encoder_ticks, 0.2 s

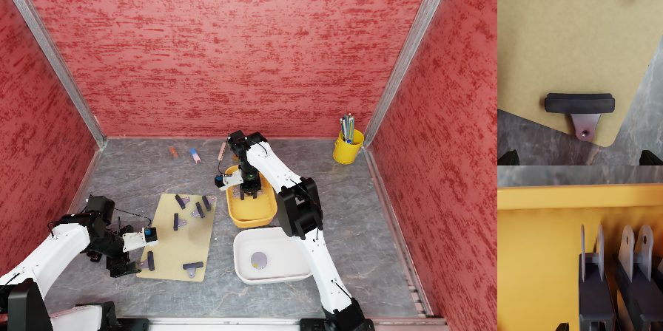R joints 29 146 138 -80 0 -69, 435 -68 62, 3 0 -100, 99 15 3, 17. L joints 4 70 39 -55 18 75, 191 268 70, 9 -30 -95, -95 -30 1, 78. Camera -128 -62 888, 63 0 -77, 0 -100 0
2374,3710,3622,1133,2051,1260,17,2097,2848,2495,1425,2251,2905,78

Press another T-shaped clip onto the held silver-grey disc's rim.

2374,3705,3630,1135,2051,1260,18,2097,2848,2495,1425,2251,2905,79
